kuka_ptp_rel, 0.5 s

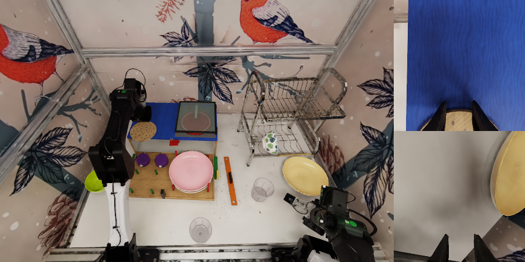R joints -19 32 21 -51 8 -73, 140 -378 66, 37 -28 -89, 70 -55 46, 27. L joints 1 136 142 -71 2 2, 550 312 178, 42 -2 -91, -3 -100 1, 30. Camera -48 61 797, 64 0 -77, -1 -100 -1

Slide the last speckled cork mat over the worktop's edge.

R: GRIP(28.4)
L: PTP_REL {A1 0.14, A2 -10.03, A3 -15.15, A4 12.21, A5 0.20, A6 -0.30}
L: GRIP(29.7)
